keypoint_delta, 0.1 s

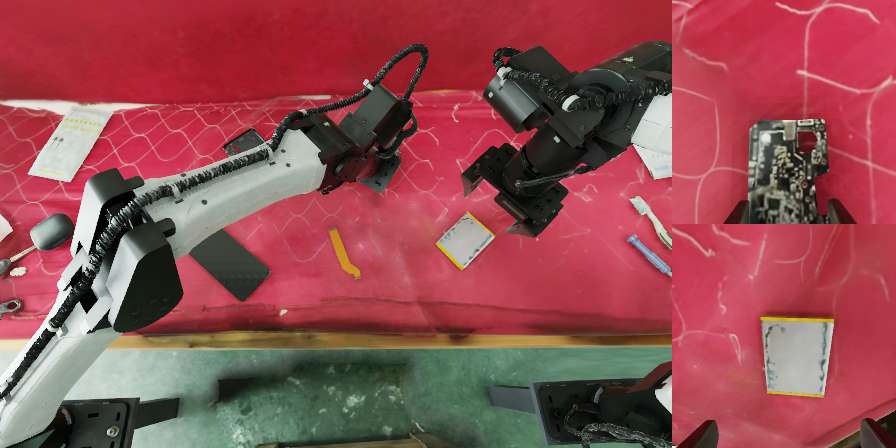R 242 455 230, -3 100 3, 67 4 -74, 78. L 83 531 363, 34 80 49, 79 3 -61, 42. Camera 554, 1 91 41, 100 -1 0

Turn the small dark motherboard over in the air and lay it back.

R505497493503504495509496488 L495543501479509504494506490
